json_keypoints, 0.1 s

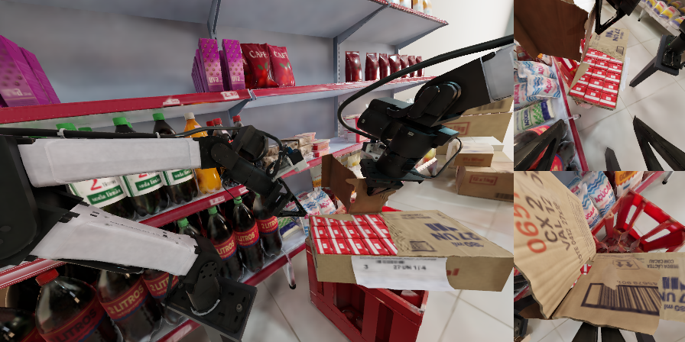R 274 -85 567, 43 22 -88, 19 -97 -15, 0. L 184 106 581, 31 -66 -69, -90 -43 1, 91. Camera -152 44 789, 87 39 -30, 35 -92 -18
{"right": {"points": [222.6, -111.3, 671.9, 271.7, -75.0, 568.2, 275.6, -94.4, 565.2]}, "left": {"points": [147.2, 185.0, 663.4, 133.7, 82.1, 581.4, 234.4, 129.6, 580.8]}}

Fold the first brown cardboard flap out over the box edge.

{"right": {"points": [258.9, -109.2, 669.8, 314.2, -73.3, 569.0, 318.2, -92.7, 566.2]}, "left": {"points": [147.2, 185.0, 663.5, 133.6, 82.0, 581.5, 234.7, 129.7, 580.9]}}
